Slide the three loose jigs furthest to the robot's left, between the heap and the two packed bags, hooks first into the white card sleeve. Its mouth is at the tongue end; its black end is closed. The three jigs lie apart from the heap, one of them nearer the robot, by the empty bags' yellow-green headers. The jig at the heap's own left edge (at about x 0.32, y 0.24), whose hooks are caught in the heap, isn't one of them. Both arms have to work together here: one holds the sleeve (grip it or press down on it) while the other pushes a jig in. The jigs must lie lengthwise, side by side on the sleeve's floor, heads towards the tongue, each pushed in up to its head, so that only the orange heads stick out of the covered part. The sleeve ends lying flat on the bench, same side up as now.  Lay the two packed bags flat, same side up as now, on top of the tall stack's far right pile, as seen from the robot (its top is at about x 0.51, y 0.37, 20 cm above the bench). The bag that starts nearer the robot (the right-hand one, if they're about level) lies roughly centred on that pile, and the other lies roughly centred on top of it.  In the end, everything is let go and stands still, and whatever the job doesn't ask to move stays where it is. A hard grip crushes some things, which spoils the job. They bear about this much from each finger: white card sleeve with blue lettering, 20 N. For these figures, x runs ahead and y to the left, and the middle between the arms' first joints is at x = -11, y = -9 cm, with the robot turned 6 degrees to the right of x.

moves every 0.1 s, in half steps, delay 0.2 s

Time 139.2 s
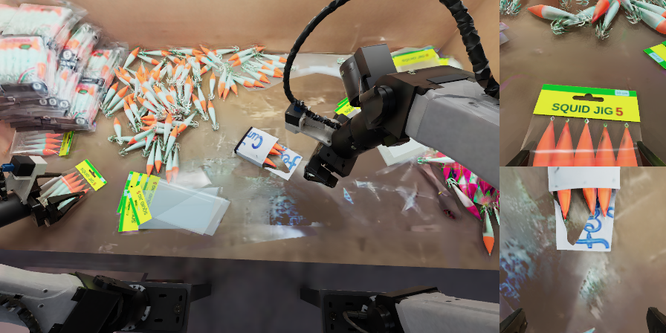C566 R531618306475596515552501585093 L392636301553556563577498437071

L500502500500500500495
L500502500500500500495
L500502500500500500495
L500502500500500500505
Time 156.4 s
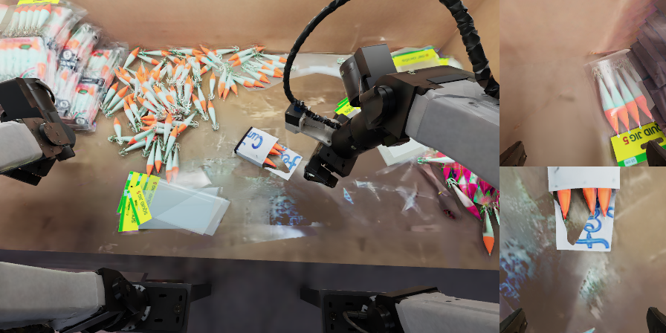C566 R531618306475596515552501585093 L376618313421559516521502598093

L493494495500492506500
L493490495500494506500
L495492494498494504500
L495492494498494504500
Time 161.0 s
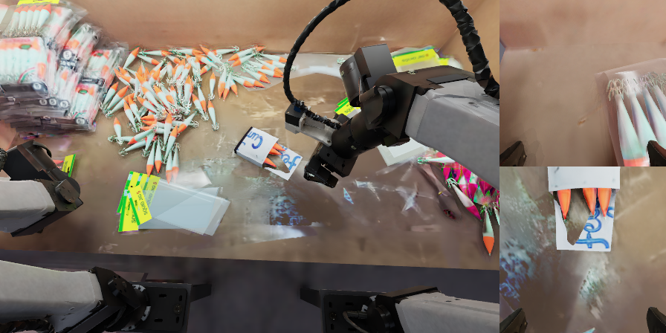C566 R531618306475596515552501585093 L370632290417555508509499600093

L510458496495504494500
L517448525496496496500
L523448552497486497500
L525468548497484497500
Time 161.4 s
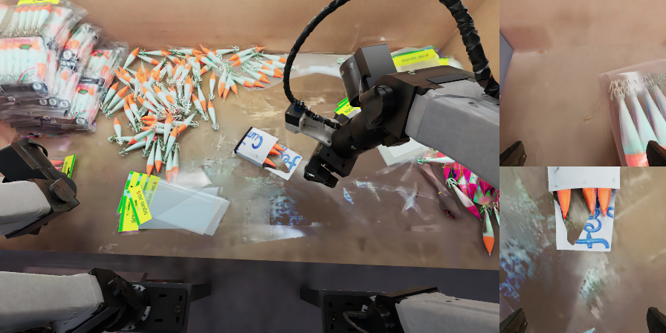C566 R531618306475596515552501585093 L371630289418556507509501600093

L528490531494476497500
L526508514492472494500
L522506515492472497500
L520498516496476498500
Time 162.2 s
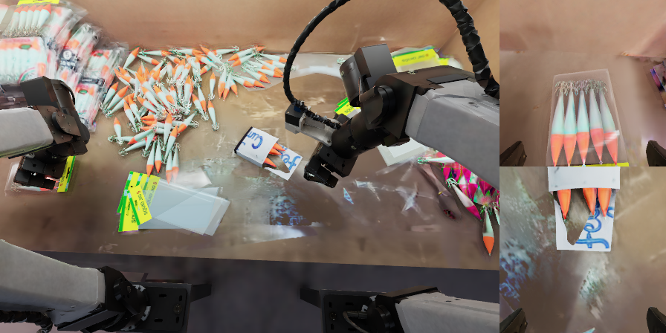C566 R531618306475596515552501585093 L377621308418557496495499600093

L507498499494488500500
L508498500494490500500
L507498502494490500500
L506500497494492500500
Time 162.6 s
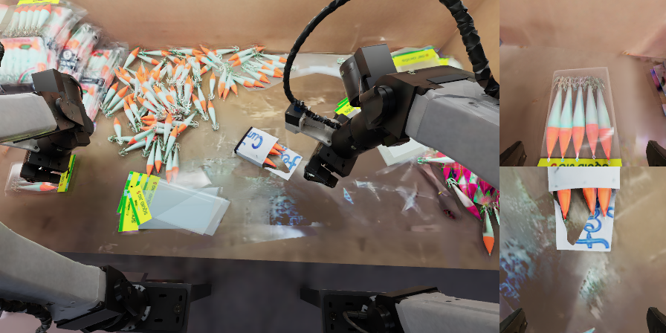C566 R531618306475596515552501585093 L378621310418557492490500599093

L505500490493494501500
L502500487493496501500
L502500487493498501500
L499500490
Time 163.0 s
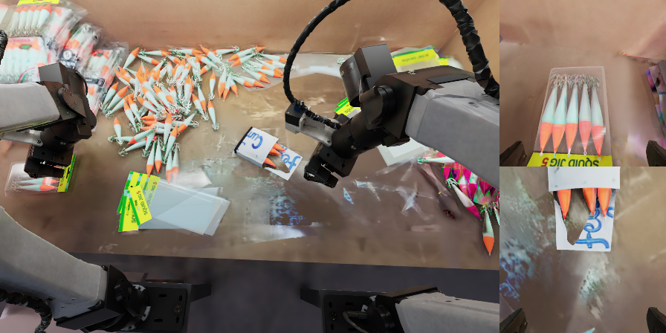C566 R531618306475596515552501585093 L379621312418557489487499599093

L500500492
L500500492
L500500494
L499500496
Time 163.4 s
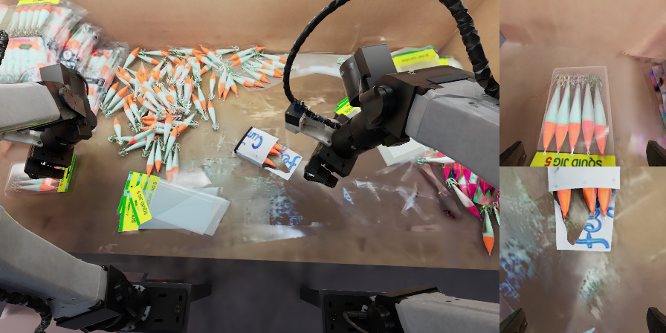C566 R531618306475596515552501585093 L379620311418556488486501599093

hold
hold
hold
L489512497501502499500
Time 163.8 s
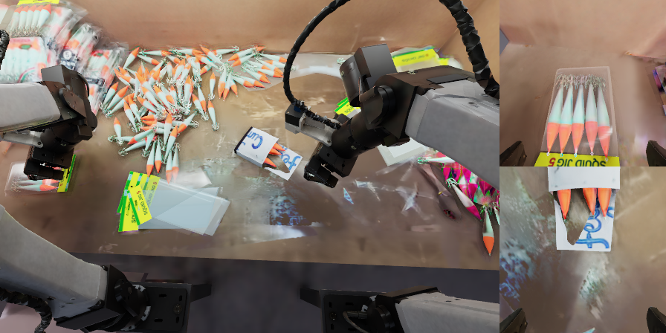C566 R531618306475596515552501585093 L379621310418556487486502599093

L476526492501506499500
L464544487500510500500
L458554484499510499500
L459550494503512497500
L469540507506514497500
L478536512506512497500
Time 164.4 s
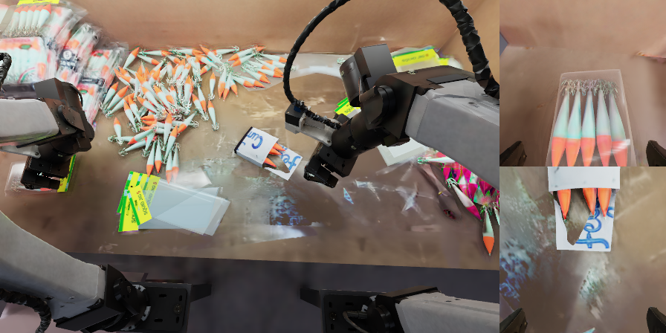C566 R531618306475596515552501585093 L374626307417555487487504599093

L482532513504510496500
L487534509504508496500
L490532504503508494500
L491530502503506494500
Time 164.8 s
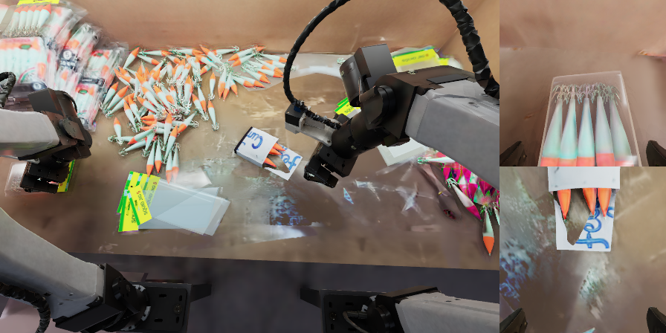C566 R531618306475596515552501585093 L370630307417554490490504599093

L493526504503506494500
L494528503505506493500
L494528503505506493500
L497524500503504494500
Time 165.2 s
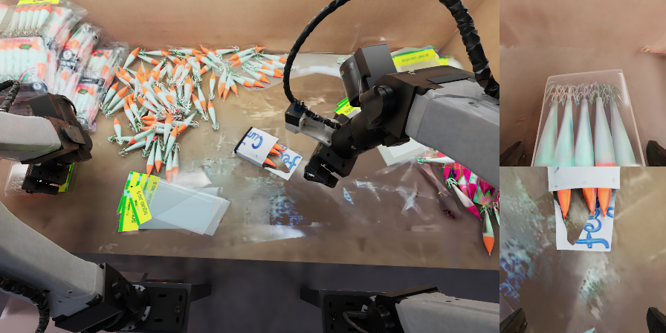C566 R531618306475596515552501585093 L369633307417554490491504600093

L500520500503504494500
L503516500503504494500
L503514500503504494500
L503514500503504494500
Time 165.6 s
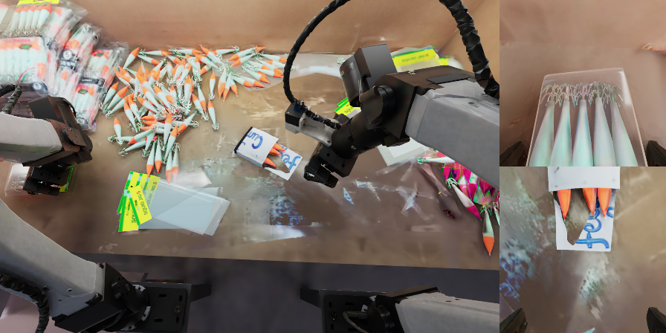C566 R531618306475596515552501585093 L368634307417554491491503600093

L501514499503504494500
L501512499502504496500
L500508500
L500504503
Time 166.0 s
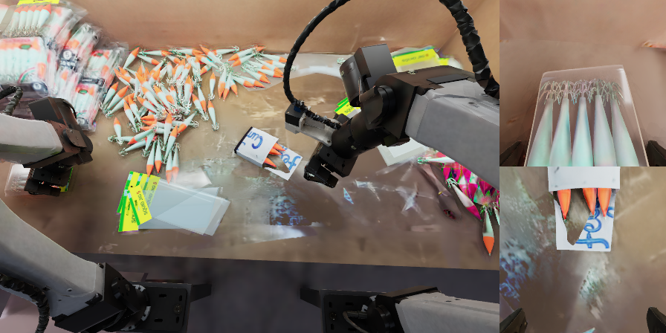C566 R531618306475596515552501585093 L368635307417556492492502600093

hold
hold
hold
hold
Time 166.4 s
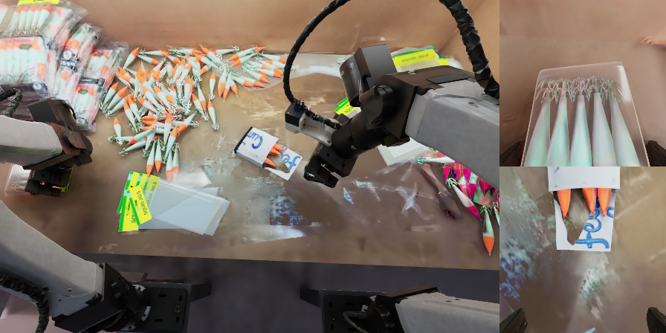C566 R531618306475596515552501585093 L368636308418556493493502600093

L500500497500500500495
L500500497500500500495
L500500497500500500490
L500498500500500500490
L500498500500500500490
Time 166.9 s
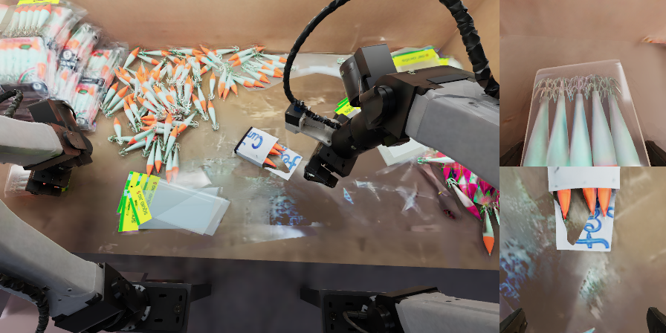C566 R531618306475596515552501585093 L368636307418556493493502600087

L500498500500500500490
L500498500500500500490
L500498500500500500490
L500498500500500500495
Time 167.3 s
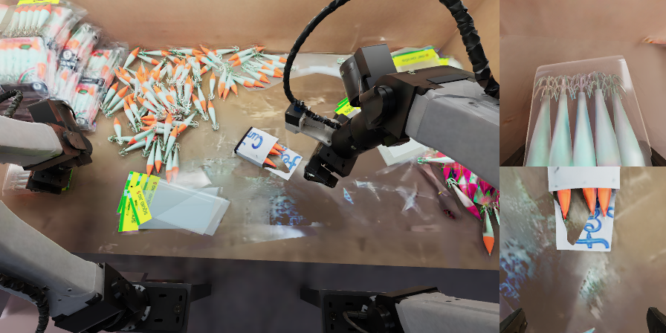C566 R531618306475596515552501585093 L368636307418556493493502600078

L500498500500500500495
L500498500500500500495
L500498500500500500505
hold
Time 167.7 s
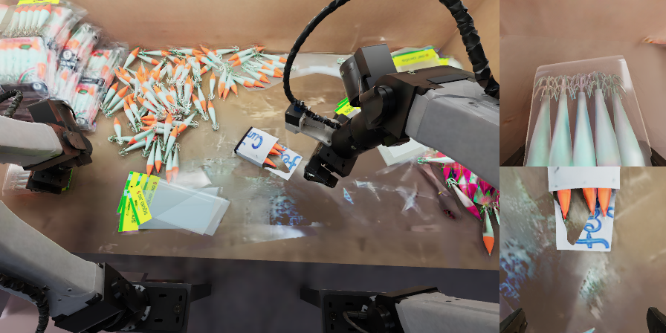C566 R531618306475596515552501585093 L368636307418556493493502600078

hold
L501492499
L500486497
L503468494500502500500
L503448492500504500500
L509420489501516501500
L512404489501526501500
L518396487501538501500
L519394491500546500500
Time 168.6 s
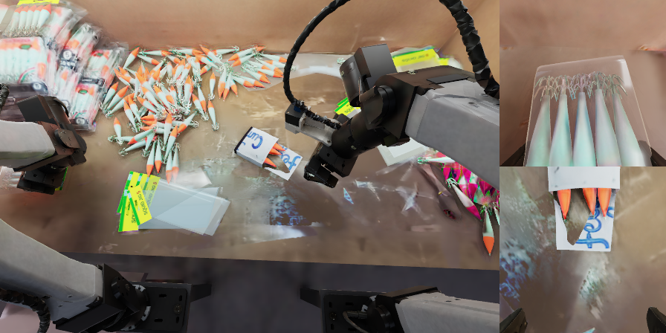C566 R531618306475596515552501585093 L369630305418557496497502600078

L523394495499550501500
L527396503497554500500
L532400509496556501500
L536404510494558500500
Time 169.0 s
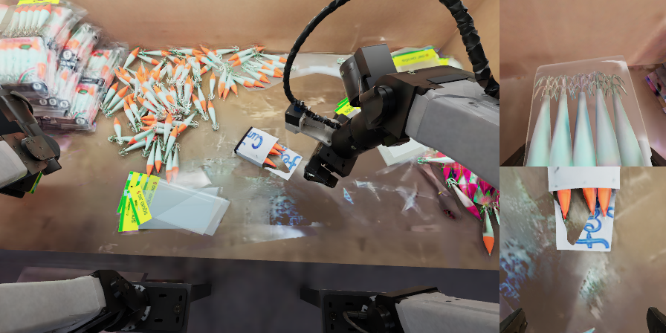C566 R531618306475596515552501585093 L372612302419556514516500599078

L541406512493558498500
L542402513494558497500
L542388519497560500500
L543384520501560501500
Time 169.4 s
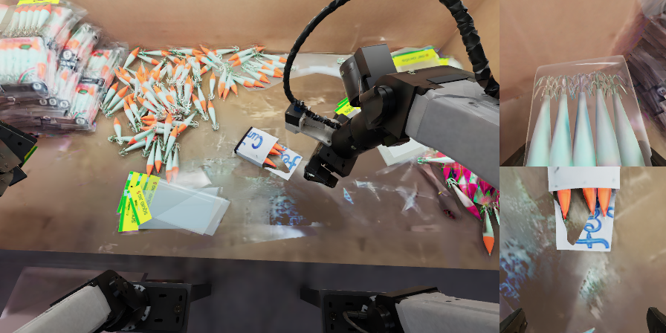C566 R531618306475596515552501585093 L377598301425558533541501591078

L541396533501560501500
L538408544501560501500
L529432571501560501500
L520450590503560500500
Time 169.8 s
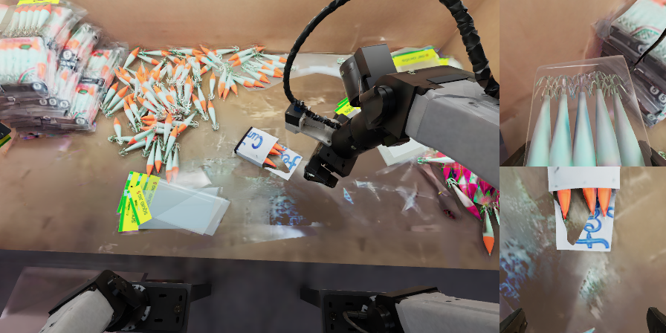C566 R531618306475596515552501585093 L381582303436558550562501579078

L515468581503548500500
L510470585507546502500
L507460591510544505500
L502454588514540506500
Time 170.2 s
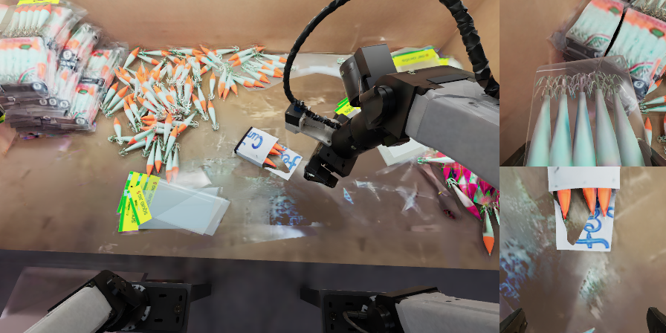C566 R531618306475596515552501585093 L383579312452562562579501561078

L499452593514542506500
L503450595515542508500
L502446591515540508500
L503452581515538508500
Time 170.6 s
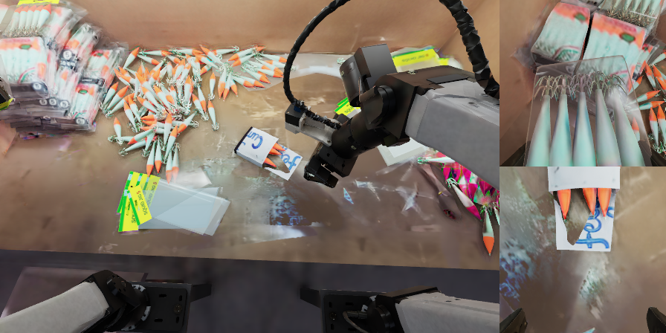C566 R531618306475596515552501585093 L383579323465564568589499546078

L508456571514534506500
L508458563514530506500
L509462557513526505500
L509462549513524505500
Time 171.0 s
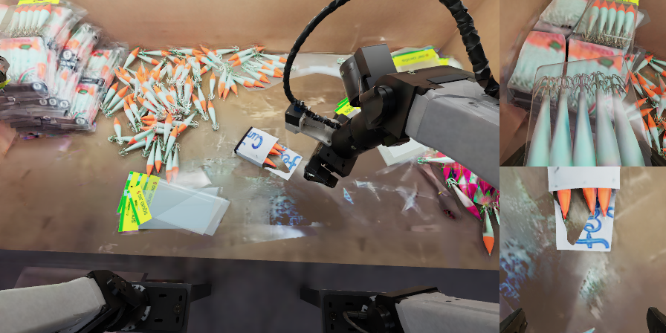C566 R531618306475596515552501585093 L382577333475563574594499533078

L508464541511520503500
L508466539511518503500
L508466539511518503500
L508466539511518503500
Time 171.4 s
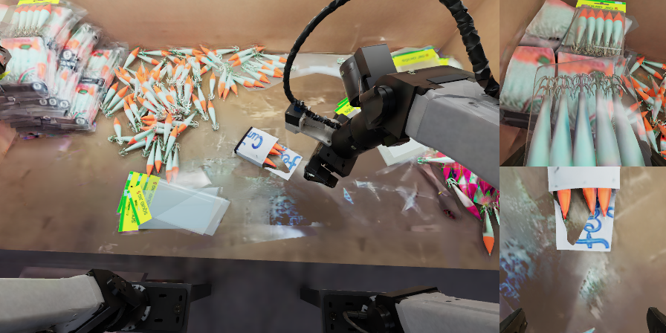C566 R531618306475596515552501585093 L382576338481562576597499526078

L507468537511516503500
L507468531511514503500
L507468526511512503500
L507468523511510503500
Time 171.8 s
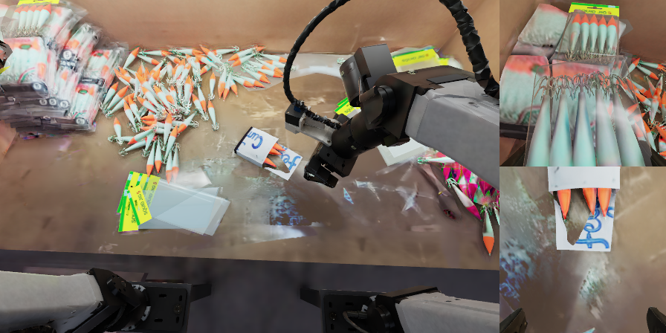C566 R531618306475596515552501585093 L381576341484562577598498521078

L506468522513508505500
L506470522513508505500
L506470522511508503500
L505470520511506503500
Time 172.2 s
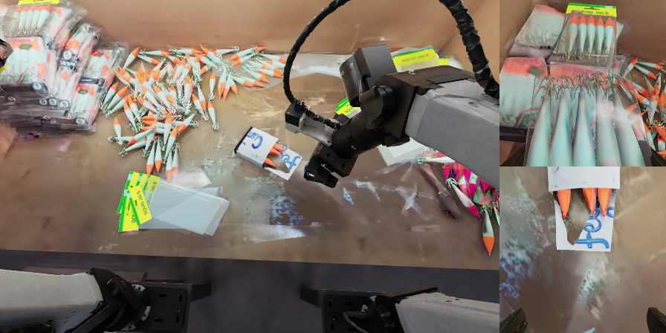C566 R531618306475596515552501585093 L382576341486562577598498520078

L502474517510504505500
L501486510507502502500
L501494504
hold
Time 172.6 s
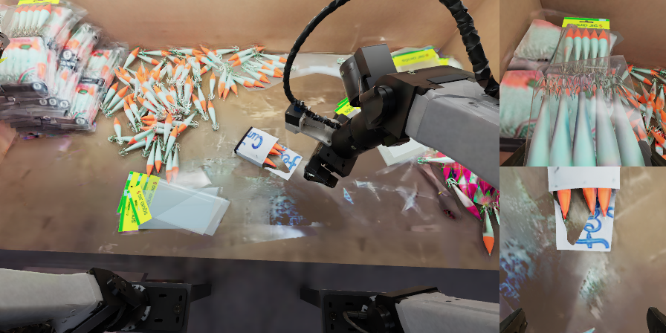C566 R531618306475596515552501585093 L382573343487559580599499517078

hold
hold
hold
L496504517
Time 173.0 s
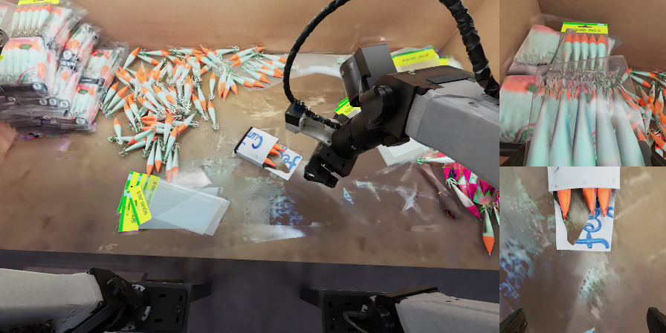C566 R531618306475596515552501585093 L382572344487558581599499516078

L493504534
L487504560
L482506576
L479506581
L477506581499494501500
L475508580497492500500
